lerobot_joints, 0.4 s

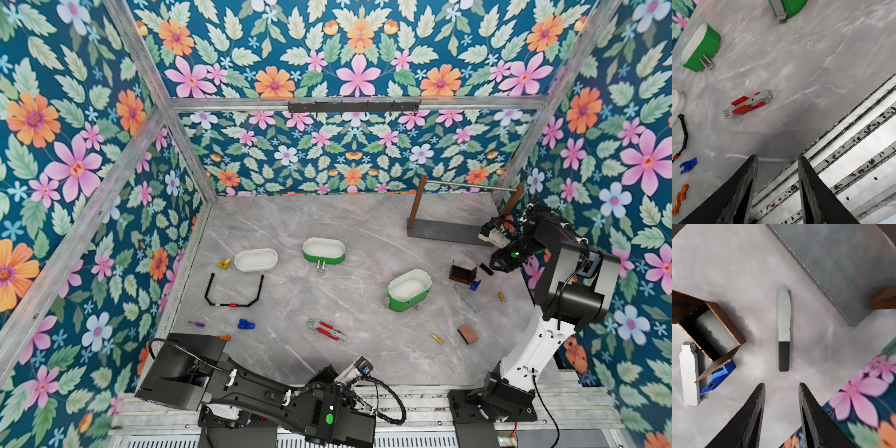R joints -24 114 83 -52 -12 -58, 380 -439 62, 19 12 -97, 57 -82 1, 35. L joints -102 82 41 -48 -42 -50, 63 73 76, 64 -16 -75, -64 -66 -41, 40. Camera -114 71 888, 63 0 -78, -2 -100 -1
{"right_j1.pos": -24.4, "right_j2.pos": 113.6, "right_j3.pos": 83.4, "right_j4.pos": -51.8, "right_j5.pos": -12.4, "right_j6.pos": -58.2, "right_grip.pos": 38, "left_j1.pos": -101.8, "left_j2.pos": 82.0, "left_j3.pos": 41.5, "left_j4.pos": -47.7, "left_j5.pos": -41.8, "left_j6.pos": -50.0, "left_grip.pos": 43}

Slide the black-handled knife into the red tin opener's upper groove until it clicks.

{"right_j1.pos": -26.0, "right_j2.pos": 114.0, "right_j3.pos": 81.3, "right_j4.pos": -49.3, "right_j5.pos": -14.1, "right_j6.pos": -59.1, "right_grip.pos": 38, "left_j1.pos": -101.8, "left_j2.pos": 82.0, "left_j3.pos": 41.5, "left_j4.pos": -47.7, "left_j5.pos": -41.8, "left_j6.pos": -50.0, "left_grip.pos": 43}
